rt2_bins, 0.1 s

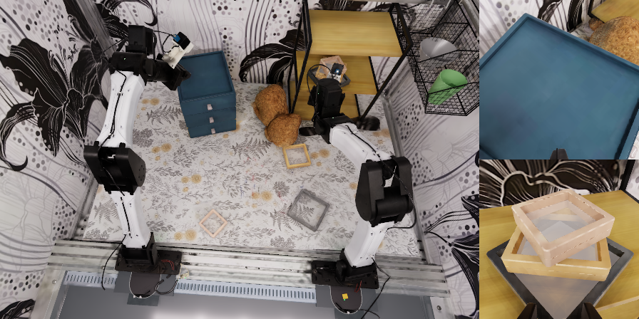R 570 -242 212, 92 -23 -33, -25 -97 -1, 30. L 526 222 281, 55 -50 -67, -67 -74 1, 0. Camera -87 18 922, 45 3 -89, 6 -100 0

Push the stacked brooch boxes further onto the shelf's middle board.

0 130 128 128 128 128 128 173 128 128 128 128 128 128 255
